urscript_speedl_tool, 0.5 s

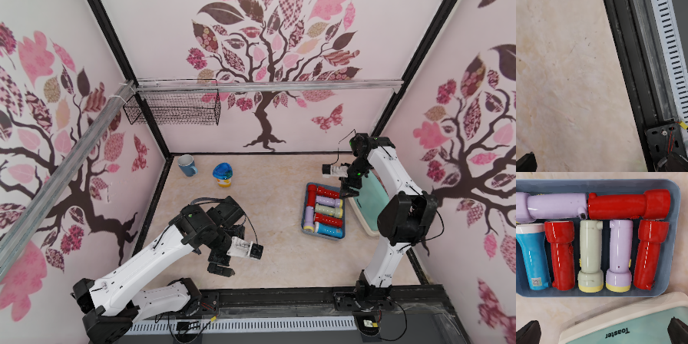R 340 691 501, -16 99 4, 25 0 97, 94. L -71 660 218, 33 94 -3, -26 6 -96, 93. Camera 879, 0 76 64, 100 0 0

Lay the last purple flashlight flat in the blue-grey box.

speedl(in_tool([0.000, 0.000, -0.001, 0.01, 0.00, 0.00]), a=5) # right
rq_move(0) # right
speedl(in_tool([0.000, 0.000, 0.000, 0.00, 0.00, 0.00]), a=5) # left
rq_move(0) # left
